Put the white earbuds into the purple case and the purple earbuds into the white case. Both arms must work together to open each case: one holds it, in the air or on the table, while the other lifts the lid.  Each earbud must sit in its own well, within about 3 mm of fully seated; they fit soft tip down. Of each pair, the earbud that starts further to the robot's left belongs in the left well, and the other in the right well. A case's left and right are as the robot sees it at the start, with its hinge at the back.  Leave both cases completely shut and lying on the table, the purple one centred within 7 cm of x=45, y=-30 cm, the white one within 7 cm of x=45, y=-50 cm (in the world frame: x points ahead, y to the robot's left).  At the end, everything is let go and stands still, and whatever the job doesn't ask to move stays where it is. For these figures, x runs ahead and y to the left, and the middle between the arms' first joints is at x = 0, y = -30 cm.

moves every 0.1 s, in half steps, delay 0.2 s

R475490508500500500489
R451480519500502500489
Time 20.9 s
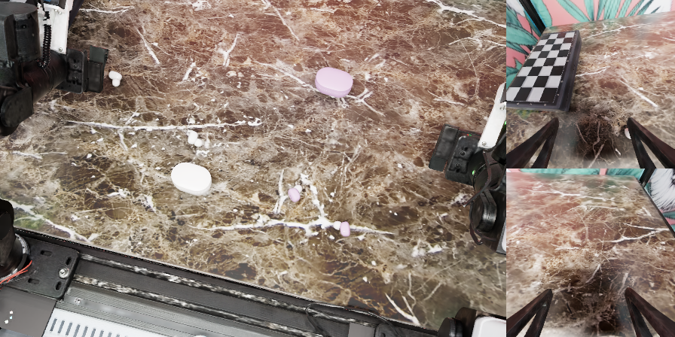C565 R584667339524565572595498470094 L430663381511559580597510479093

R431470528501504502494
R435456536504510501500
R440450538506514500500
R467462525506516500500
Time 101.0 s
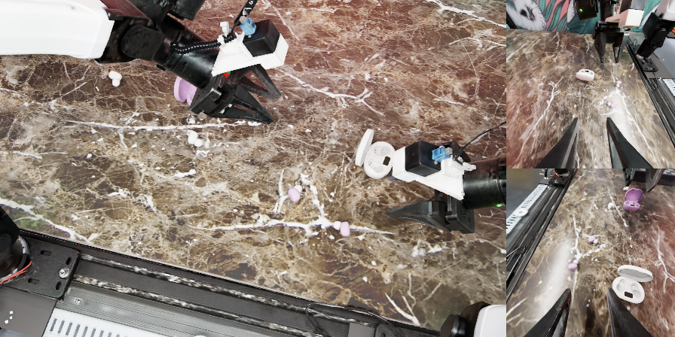C565 R544659313424564509509497600045 L503646343581553475475491403037

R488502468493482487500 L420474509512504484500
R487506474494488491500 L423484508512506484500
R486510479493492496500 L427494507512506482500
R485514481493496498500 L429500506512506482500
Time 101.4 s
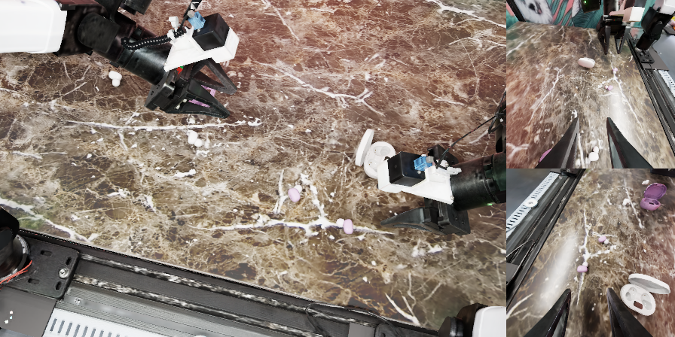C565 R542660311428569502500497600045 L489647345581555478480491402037

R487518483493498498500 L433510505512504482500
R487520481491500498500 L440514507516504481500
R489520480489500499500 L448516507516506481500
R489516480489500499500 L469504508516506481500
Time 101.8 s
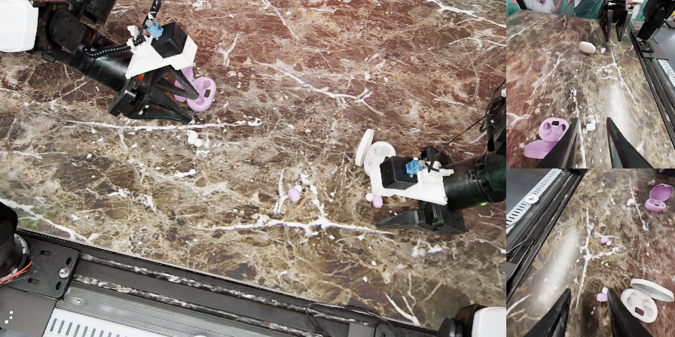C565 R541661311428570501497496600045 L476654345580556480483490402037

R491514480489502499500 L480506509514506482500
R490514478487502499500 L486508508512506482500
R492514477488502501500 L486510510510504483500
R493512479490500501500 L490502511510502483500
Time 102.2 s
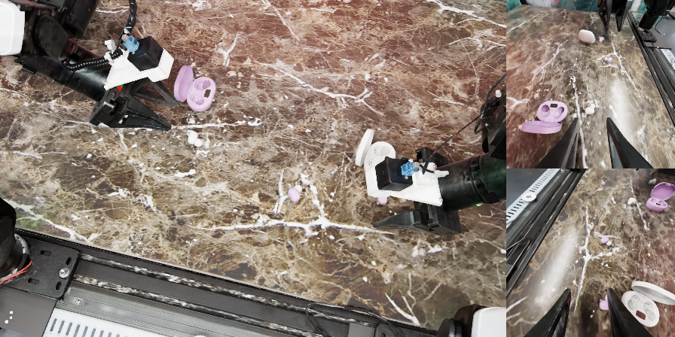C565 R540662311429570501497495600045 L470659345580557481482492402037

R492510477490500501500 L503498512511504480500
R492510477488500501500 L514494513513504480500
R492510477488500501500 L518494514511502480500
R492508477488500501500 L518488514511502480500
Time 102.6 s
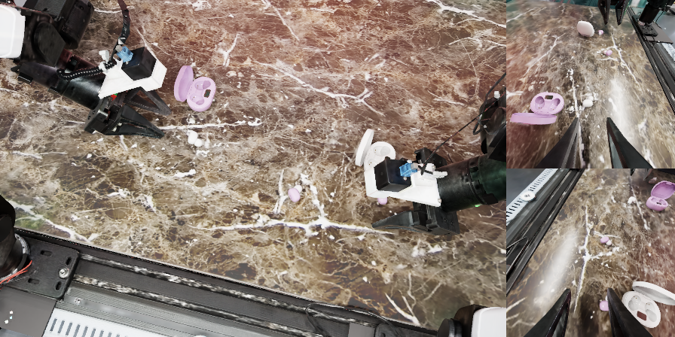C565 R540663311429570502498495600045 L468663345580557481482492402037

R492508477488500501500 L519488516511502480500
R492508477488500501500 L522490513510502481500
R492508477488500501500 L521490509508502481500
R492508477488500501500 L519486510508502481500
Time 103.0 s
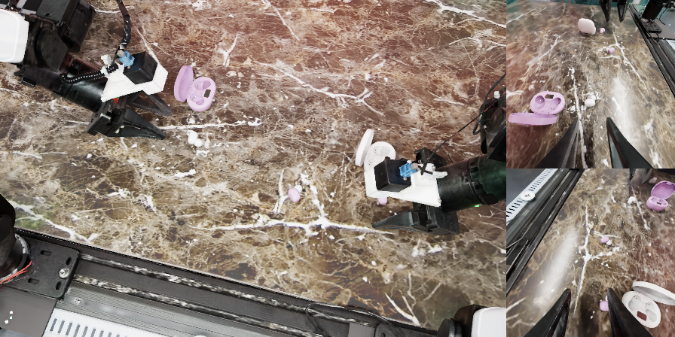C565 R540663311429570502498495600045 L468665346580557482482494402037

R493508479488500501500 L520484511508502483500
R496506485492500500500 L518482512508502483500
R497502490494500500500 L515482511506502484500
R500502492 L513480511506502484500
